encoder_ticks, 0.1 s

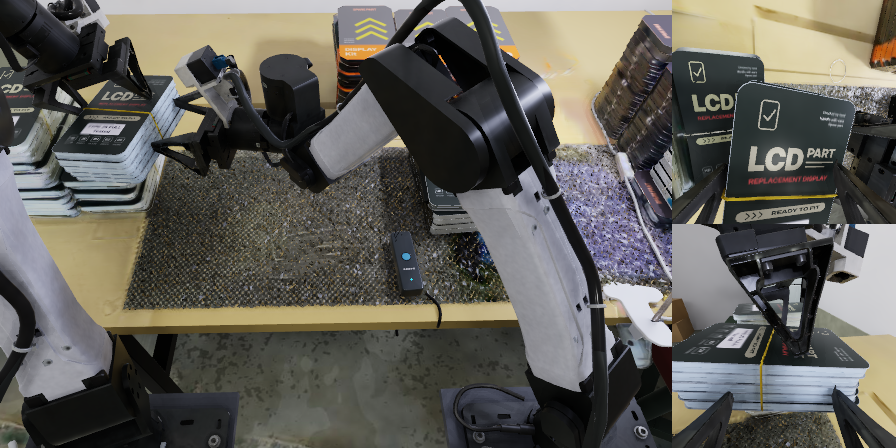R joints 40 134 77 54 -40 -3, 383 231 140, 18 98 -4, 98 -17 2, 84. L joints 19 112 103 -74 22 15, 399 304 169, 24 -31 -92, 1 -95 32, 89. Camera -103 16 547, 60 -2 -80, -2 -100 0
2498,3567,2919,2657,1594,2014,84,2266,3326,3224,1205,2299,2224,89

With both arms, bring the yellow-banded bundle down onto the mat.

2513,3494,2843,2710,1603,2019,85,2206,3250,3133,1225,2381,2174,88
